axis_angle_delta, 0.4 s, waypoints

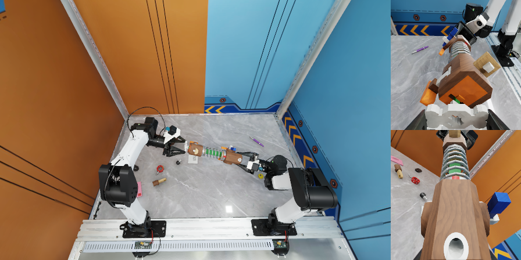R 283 -155 164, 34 94 2, 72 -27 64, 52. L 308 115 245, -6 -95 -32, -100 5 4, 61. Camera -113 53 892, 63 0 -78, -1 -100 -2

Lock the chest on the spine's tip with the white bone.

right position: 0.0 0.0 0.0; rotation: -0.37 -0.79 0.48 0.1; gripper: 1.2
left position: 0.0 -0.2 0.0; rotation: -0.01 0.85 0.52 0.1; gripper: 2.0
